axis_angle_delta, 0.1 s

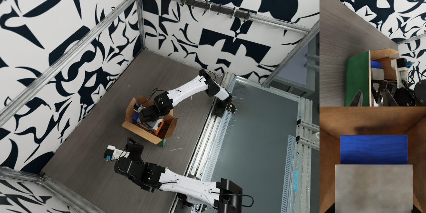R 362 56 103, 43 -3 -90, -4 -100 2, 74. L 350 243 233, 69 -59 -42, -7 -63 77, 29. Camera 127 384 944, 22 -45 -87, -90 -44 0

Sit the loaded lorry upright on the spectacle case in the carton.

right position: 0.3 0.5 -0.9; rotation: 0.34 -0.91 0.25 2.0; gripper: 6.0
left rotation: -0.57 0.82 -0.08 0.1; gripper: 3.0
